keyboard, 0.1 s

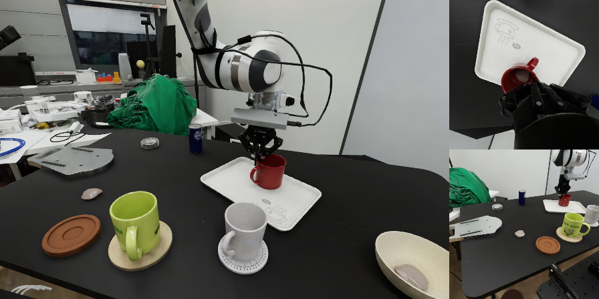R 111 318 586, 0 100 0, -93 0 37, 6. Camera 392, 1 43 90, 100 -3 0

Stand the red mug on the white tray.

> d1 w1 x3
